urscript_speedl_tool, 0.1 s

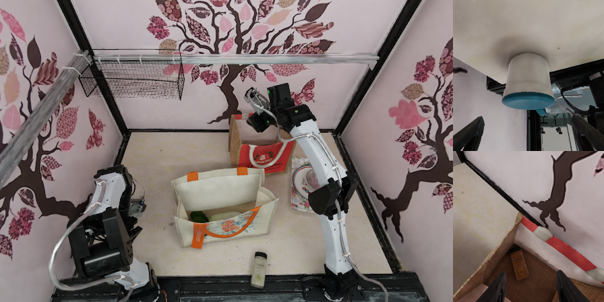R 117 600 666, -42 64 65, 72 -20 66, 54. L -355 776 260, -24 85 -47, 89 1 -45, 95. Camera 896, 1 77 64, 100 -2 0

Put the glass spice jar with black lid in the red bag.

speedl(in_tool([0.068, -0.044, -0.143, -0.19, 0.09, -0.05]), a=5) # right
rq_move(113) # right
speedl(in_tool([0.000, 0.000, 0.000, 0.00, 0.00, 0.00]), a=5) # left
rq_move(1) # left
